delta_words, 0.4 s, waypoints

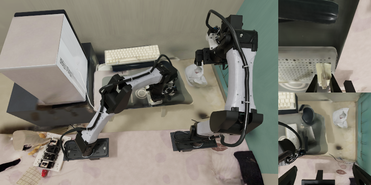R 286 562 493, -4 89 46, 100 1 8, 92. L 70 838 455, -7 100 -2, 20 -1 -98, 19. Camera 869, -2 86 51, 100 2 0

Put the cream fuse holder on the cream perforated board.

R right 0 L left 1 down 3 near 5 ccw 1 close 4
